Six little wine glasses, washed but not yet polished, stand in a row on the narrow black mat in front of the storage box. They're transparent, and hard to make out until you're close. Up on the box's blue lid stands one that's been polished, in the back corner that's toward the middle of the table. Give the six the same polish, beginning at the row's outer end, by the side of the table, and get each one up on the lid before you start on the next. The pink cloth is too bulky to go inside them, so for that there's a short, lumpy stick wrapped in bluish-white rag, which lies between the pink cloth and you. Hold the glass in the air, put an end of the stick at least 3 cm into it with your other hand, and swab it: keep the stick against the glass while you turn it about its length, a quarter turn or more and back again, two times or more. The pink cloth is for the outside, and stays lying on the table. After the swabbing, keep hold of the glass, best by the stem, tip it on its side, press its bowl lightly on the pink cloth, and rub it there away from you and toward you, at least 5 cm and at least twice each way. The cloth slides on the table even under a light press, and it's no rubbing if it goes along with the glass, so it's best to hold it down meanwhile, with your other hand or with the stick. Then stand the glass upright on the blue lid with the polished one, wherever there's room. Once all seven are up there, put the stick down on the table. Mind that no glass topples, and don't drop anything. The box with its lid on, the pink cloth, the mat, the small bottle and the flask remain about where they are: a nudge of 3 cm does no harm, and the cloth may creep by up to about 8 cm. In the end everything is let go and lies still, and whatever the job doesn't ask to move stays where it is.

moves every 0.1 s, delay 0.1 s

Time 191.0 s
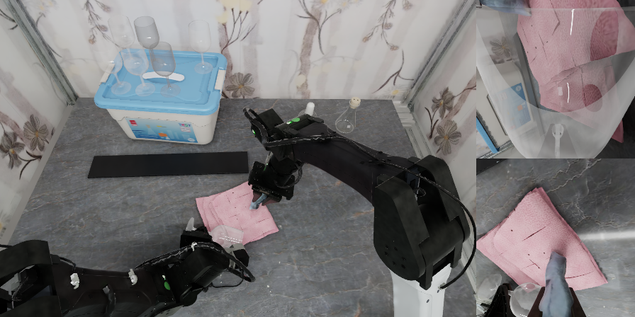C554 R511662341471595491594526477021 L477669324507555583487583447006

R507515484492499495490 L484517528494490510495
R507515484492499495490 L483517538494488509495
R506515484492499495490 L482518539494488509495
R507515484492499495490 L483520528493491510495
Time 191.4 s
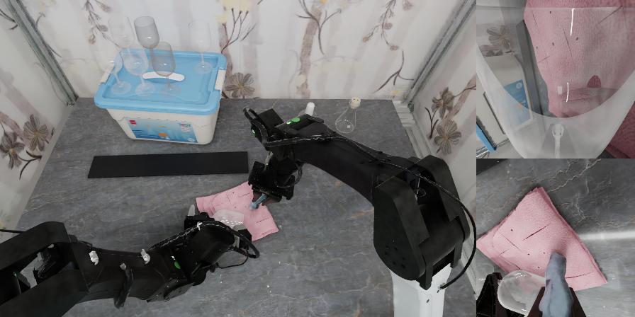C554 R511662341471595491594526477021 L476669337497554584495584446006

R507515484492499495490 L486518519494494509495
R507515484492499495490 L486519499493499510495
R506514484492499495490 L487519488493501510495
R506515483491499495490 L488519472492506511495
